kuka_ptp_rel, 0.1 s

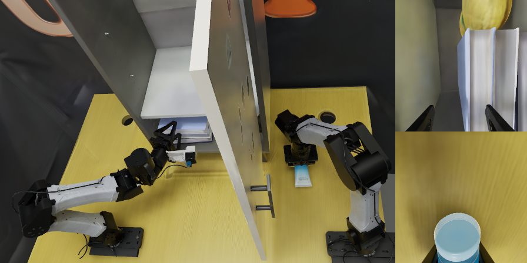R joints 31 104 62 -46 2 27, 271 -244 14, 3 -1 -100, 6 -100 2, 40. L joints -57 70 33 31 -36 86, 287 144 246, 93 -35 -9, -8 4 -100, 63. Camera -266 -185 1102, 52 24 -82, 8 -97 -23

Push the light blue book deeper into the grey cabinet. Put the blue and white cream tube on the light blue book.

R: GRIP(0.0)
L: PTP_REL {A1 0.01, A2 0.12, A3 0.05, A4 0.08, A5 0.00, A6 0.01}
L: GRIP(63.9)
